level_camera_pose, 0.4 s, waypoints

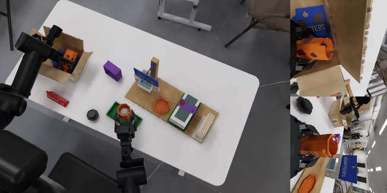R -92 1243 322, -7 24 97, 100 0 8, 56. L -382 1277 593, 52 85 0, 71 -43 -56, 56. Camera 1340, 0 95 31, 100 0 0
R477811330493524597600500508056 L405819398552585500571457444056

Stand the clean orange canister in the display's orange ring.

R477811330492524597600500508046 L405821398552585500571457444046
